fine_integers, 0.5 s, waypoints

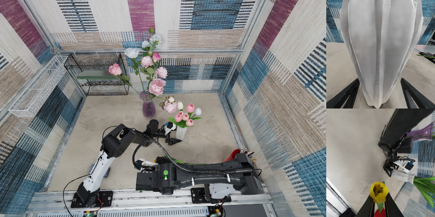R 127 -51 177, 68 8 -73, 72 -25 64, 16. L 327 -174 51, -7 -99 -9, -100 6 7, 82. Camera -87 -60 857, 62 -2 -79, -3 -100 -1
12668,-5085,17718,20367,16326,8711,1565,32660,-17410,5064,12577,-12586,10664,8216

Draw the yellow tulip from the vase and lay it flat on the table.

13716,-4424,9866,19706,16567,5756,0,32149,-16851,6362,11861,-12894,10916,8241
